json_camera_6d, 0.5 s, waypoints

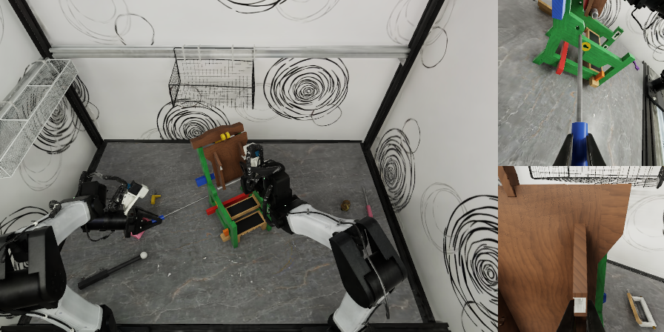R -14 -5 883, -50 -53 69, 86 -39 33, 8. L -276 162 854, 87 10 49, 45 24 -86, 14. Camera 897, 1 -64 -77
{"right": {"position": [-0.014, -0.005, 0.883], "rotation": [-0.090, -0.756, -0.648, 0.861, -0.386, 0.331], "gripper": 0.008}, "left": {"position": [-0.276, 0.162, 0.854], "rotation": [0.202, -0.966, -0.162, 0.453, 0.238, -0.859], "gripper": 0.014}}

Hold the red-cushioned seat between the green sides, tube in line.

{"right": {"position": [-0.017, -0.010, 0.874], "rotation": [-0.087, -0.747, -0.659, 0.852, -0.398, 0.339], "gripper": 0.000}, "left": {"position": [-0.276, 0.162, 0.854], "rotation": [0.202, -0.966, -0.162, 0.453, 0.239, -0.859], "gripper": 0.000}}
